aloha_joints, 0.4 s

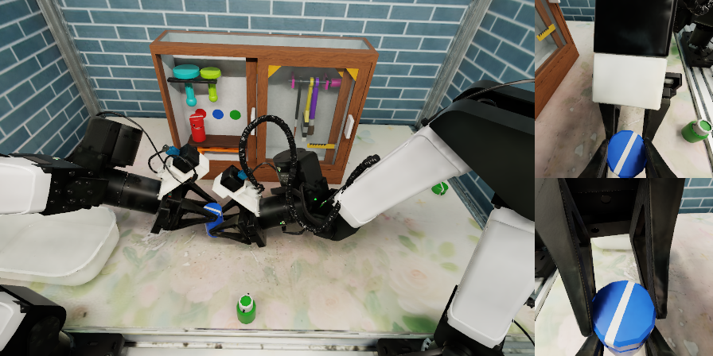R joints 47 102 38 38 -40 -17, 206 73 101, 0 94 -35, 100 -1 -1, 34. L joints -22 67 29 -7 50 37, 205 83 142, 13 -88 -46, -99 -15 0, 33. Camera -118 -12 522, 74 -2 -68, 1 -100 3
[-0.385, 1.171, 0.504, -0.116, 0.869, 0.643, 0.35, 0.814, 1.787, 0.658, 0.659, -0.692, -0.297, 0.36]

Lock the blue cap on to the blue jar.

[-0.331, 1.335, 0.675, -0.431, 1.007, 1.014, 0.00, 0.758, 1.837, 0.807, 0.419, -0.943, -0.509, 0.00]
